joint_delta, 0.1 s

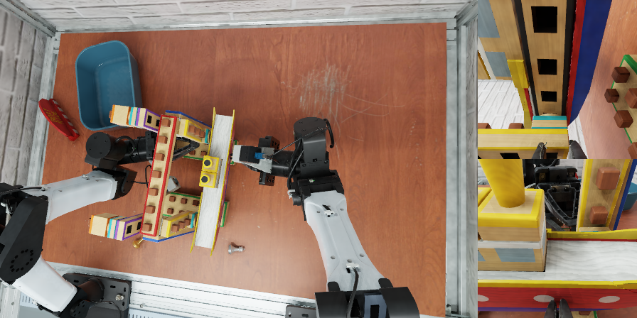R joints 11 113 57 12 -68 -44, 372 -71 106, 8 96 -26, 100 -8 0, 4. L joints -15 131 55 75 65 91, 399 36 105, 17 -99 -1, -1 1 -100, 16. Camera 318 -181 696, 9 17 -98, 7 -98 -17

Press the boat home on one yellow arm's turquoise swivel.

R490498489494496491501 L514496504506504491499
